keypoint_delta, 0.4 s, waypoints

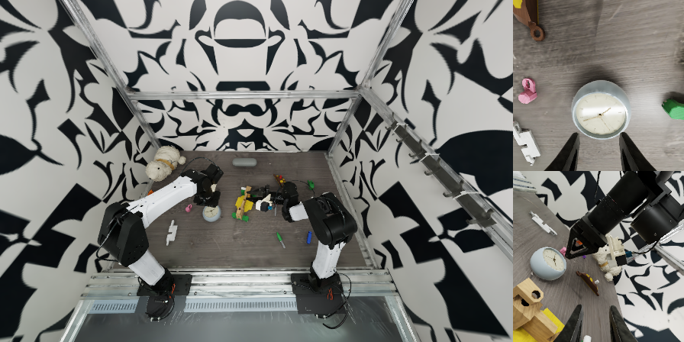R -29 642 375, -99 0 11, 6 -79 61, 24. L -216 697 360, -8 99 13, 99 10 -10, 37. Camera 801, 0 78 63, 100 -1 0

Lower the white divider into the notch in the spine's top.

R468504459498495509511530544 L365533483473503484483496470
